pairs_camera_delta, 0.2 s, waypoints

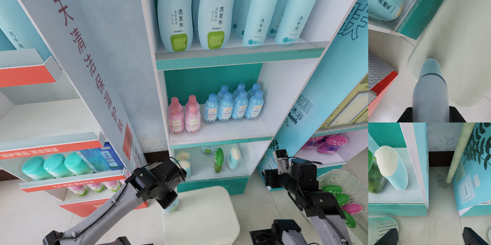R 381 211 718, -4 -8 100, 100 -9 4, 73. L -63 304 676, 21 54 81, 68 52 -52, 39. Camera 884, -3 -68 -73

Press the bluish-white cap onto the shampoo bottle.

R: position x=+0 y=+0 z=+0 rotation rx=-0.1 ry=+0.0 rz=+0.0 grip=+1 | L: position x=+2 y=+5 z=+7 rotation rx=+0.8 ry=+0.5 rz=-0.5 grip=-39
